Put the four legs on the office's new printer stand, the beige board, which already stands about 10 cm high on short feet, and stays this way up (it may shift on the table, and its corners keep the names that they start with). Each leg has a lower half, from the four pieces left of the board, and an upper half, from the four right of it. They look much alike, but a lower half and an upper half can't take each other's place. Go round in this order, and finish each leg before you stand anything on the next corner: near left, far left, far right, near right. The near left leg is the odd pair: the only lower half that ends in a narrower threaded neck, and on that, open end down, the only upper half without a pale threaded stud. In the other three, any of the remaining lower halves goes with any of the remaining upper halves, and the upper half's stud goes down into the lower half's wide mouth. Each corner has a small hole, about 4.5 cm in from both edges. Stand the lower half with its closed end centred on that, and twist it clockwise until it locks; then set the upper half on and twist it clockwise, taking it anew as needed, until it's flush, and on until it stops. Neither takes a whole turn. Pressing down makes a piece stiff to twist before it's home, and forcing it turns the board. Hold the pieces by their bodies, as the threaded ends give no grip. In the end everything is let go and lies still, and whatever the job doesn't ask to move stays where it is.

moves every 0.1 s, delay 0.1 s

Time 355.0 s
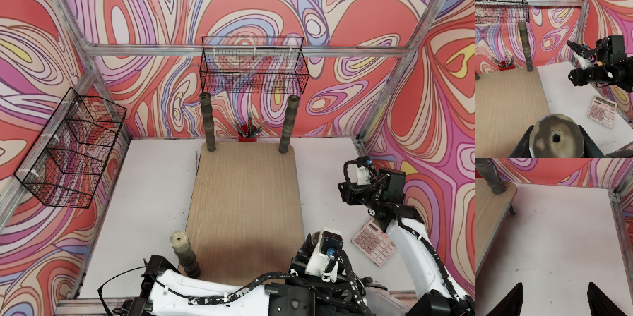C551 R597672367491563577599501511065 L548626301531525592595496469039

L499516494499502506500
L499515494499502506500
L499515494499502506500
L499515494499502506500
L499515494499502506500
L499515494499502506500
L499515495499502506500
L500515495499502506500
L501515496498502506500
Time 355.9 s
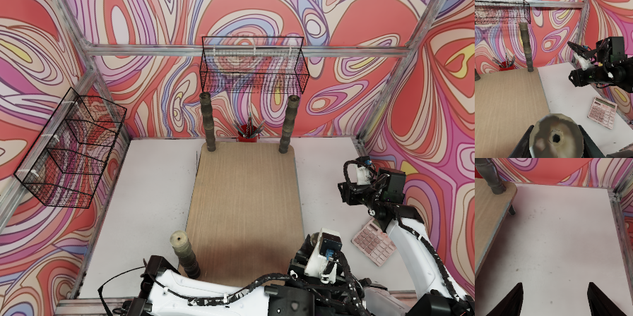C551 R597672367491563577599501511065 L547626301531524592595496469039

L502514496498503507500
L502514497498503507500
L502513497498503507500
L503513497498503506500
